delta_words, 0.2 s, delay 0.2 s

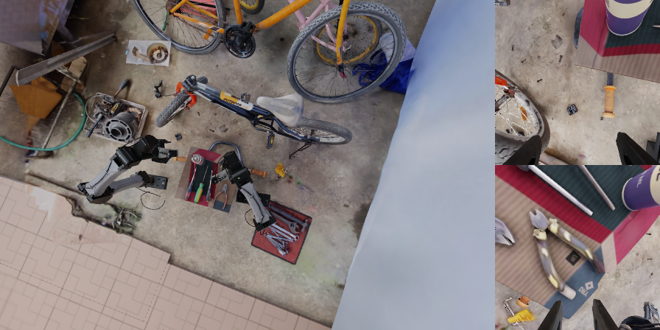R -93 1083 62, -34 93 13, -44 -28 86, 30. L -402 1070 164, 41 88 25, -3 29 -96, 72. Camera 1445, 1 100 8, 100 -1 0

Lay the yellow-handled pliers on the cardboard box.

R right 4 up 14 away 53 tipaway 5 cw 27 tipleft 4 open 1 L right 0 tipaway 0 open 1
